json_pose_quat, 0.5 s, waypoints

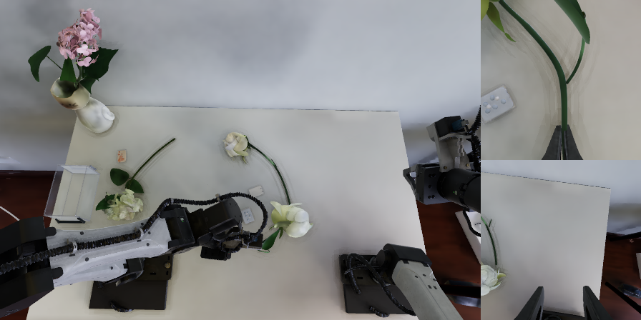R 185 -311 240, 51 7 -85, 14 -99 0, 39. L 60 60 23, -7 -46 -89, -99 11 3, 3. Camera -1 48 786, 35 0 -94, 2 -100 1
{"right": {"position": [0.185, -0.311, 0.240], "rotation": [0.018, -0.961, -0.066, -0.269], "gripper": 0.039}, "left": {"position": [0.060, 0.060, 0.023], "rotation": [0.186, 0.649, -0.722, 0.149], "gripper": 0.003}}

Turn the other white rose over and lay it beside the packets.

{"right": {"position": [0.185, -0.311, 0.239], "gripper": 0.040}, "left": {"position": [0.059, 0.063, 0.018], "rotation": [0.183, 0.647, -0.725, 0.148], "gripper": 0.000}}
